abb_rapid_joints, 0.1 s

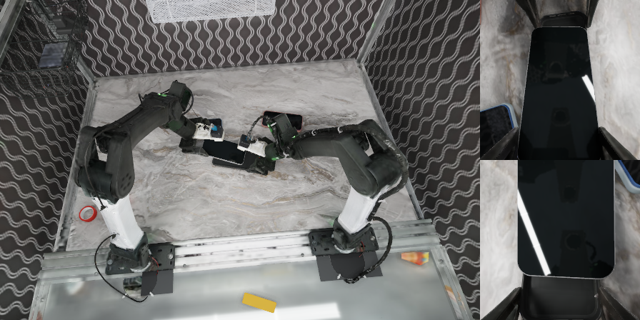R joints 28 102 46 -3 -30 -39, 296 -55 14, 16 65 -74, 97 -26 -1, 75. L joints -21 110 81 -52 30 85, 335 86 77, -6 -51 -86, -95 29 -11, 71. Camera -127 4 848, 46 -2 -89, -8 -100 -2
T_ROB_R: MoveAbsJ [27.9,101.9,46.5,-3.1,-30.1,-38.7], vmax, fine, tool0;
T_ROB_R: g_MoveTo 74.9;
T_ROB_L: MoveAbsJ [-21.1,110.2,81.3,-51.8,30.2,85.5], vmax, fine, tool0;
T_ROB_L: g_MoveTo 71.2;

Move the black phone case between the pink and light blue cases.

T_ROB_R: g_MoveTo 34.5;
T_ROB_L: MoveAbsJ [-23.3,110.8,81.3,-49.7,28.2,82.6], vmax, fine, tool0;
T_ROB_L: g_MoveTo 68.5;
